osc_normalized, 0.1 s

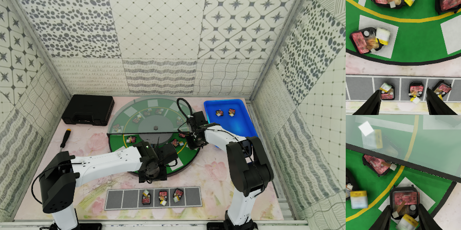R 382 -179 44, 33 13 -93, 35 -94 -1, 38. L 195 6 86, 13 -1 -99, 9 -100 2, 63. Camera -110 -61 874, 63 -1 -77, -1 -100 1

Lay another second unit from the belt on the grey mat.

[-0.005, 0.011, 0.037, 0.000, 0.001, -0.025, -0.10, 0.033, -0.014, 0.001, 0.004, -0.011, 0.012, -0.38]
